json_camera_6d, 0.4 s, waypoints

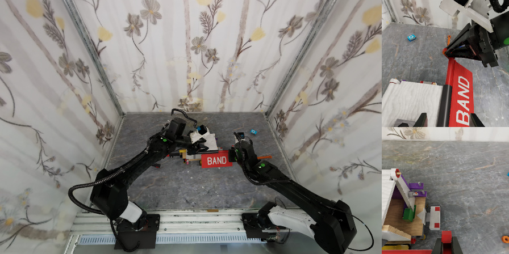R 227 114 828, -8 -27 96, 100 -5 7, 10. L 69 87 762, 86 17 48, 20 75 -63, 41. Camera 893, 1 -64 -77
{"right": {"position": [0.227, 0.114, 0.828], "rotation": [-0.029, -0.962, -0.272, 0.996, -0.049, 0.068], "gripper": 0.010}, "left": {"position": [0.069, 0.087, 0.762], "rotation": [0.469, -0.637, -0.612, 0.199, 0.751, -0.630], "gripper": 0.041}}

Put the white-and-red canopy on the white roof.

{"right": {"position": [0.211, 0.113, 0.829], "rotation": [-0.039, -0.965, -0.258, 0.996, -0.059, 0.071], "gripper": 0.000}, "left": {"position": [0.069, 0.087, 0.762], "rotation": [0.468, -0.635, -0.614, 0.197, 0.752, -0.629], "gripper": 0.042}}
